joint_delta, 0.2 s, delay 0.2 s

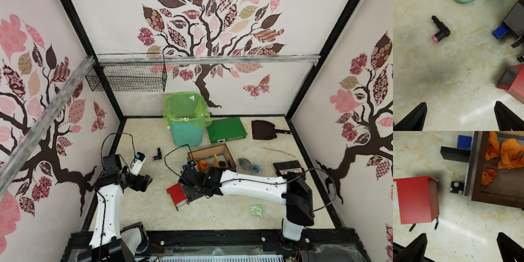R joints 69 105 84 -52 16 42, 191 61 120, 35 17 -92, 41 -91 -1, 88. L joints 19 58 42 -47 24 38, 245 316 133, 52 -25 -82, -43 -90 0, 85. Camera -124 62 889, 64 0 -76, -2 -100 -1

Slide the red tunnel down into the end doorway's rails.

R534610660431504512500 L500500500500500500501
